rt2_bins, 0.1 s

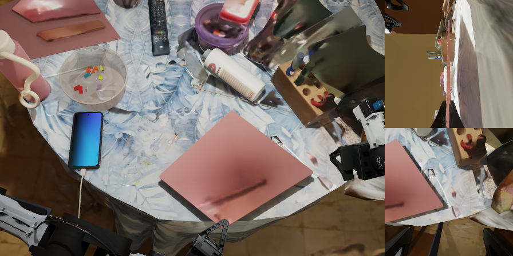R 319 -323 203, 36 22 -91, 51 -86 -1, 91. L 121 -113 40, 93 -37 -1, -2 -2 -100, 5. Camera -2 -6 856, 38 4 -92, 28 -96 8

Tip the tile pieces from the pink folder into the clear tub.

0 128 128 128 128 128 128 0 128 128 126 128 128 128 255
